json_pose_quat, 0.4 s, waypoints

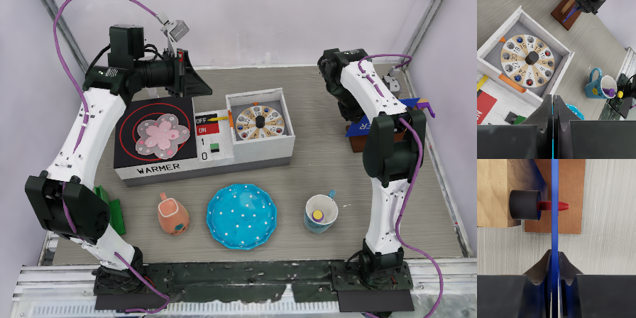R 412 -319 134, 10 -66 -75, -99 -11 -4, 3. L 367 96 330, 37 -86 -36, -71 -51 48, 0. Camera -193 7 938, 51 2 -86, -1 -100 -3
{"right": {"position": [0.412, -0.319, 0.134], "rotation": [0.225, 0.691, -0.630, 0.276], "gripper": 0.003}, "left": {"position": [0.367, 0.096, 0.330], "rotation": [0.427, 0.784, -0.252, 0.373], "gripper": 0.000}}

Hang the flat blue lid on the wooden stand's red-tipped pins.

{"right": {"position": [0.412, -0.320, 0.135], "rotation": [0.228, 0.689, -0.628, 0.279], "gripper": 0.032}, "left": {"position": [0.343, 0.093, 0.318], "rotation": [0.412, 0.784, -0.251, 0.390], "gripper": 0.040}}
